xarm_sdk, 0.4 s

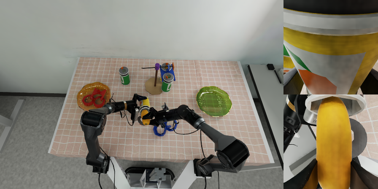R 210 35 205, -1 83 -56, -40 -52 -75, 36. L 366 52 100, 35 -86 -38, -55 14 -82, 67. Camera -91 41 1034, 49 3 -87, 3 -100 -1
right.set_servo_cartesian([209.5, 34.9, 205.0, -126.8, 19.5, -13.5])
right.set_gripper_position(299)
left.set_servo_cartesian([366.4, 52.4, 100.4, -114.7, -25.0, -147.0])
left.set_gripper_position(559)

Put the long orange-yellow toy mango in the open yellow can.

right.set_servo_cartesian([244.9, 36.6, 183.6, -126.8, 19.6, -13.8])
right.set_gripper_position(251)
left.set_servo_cartesian([366.3, 52.4, 100.6, -114.7, -25.0, -147.0])
left.set_gripper_position(217)
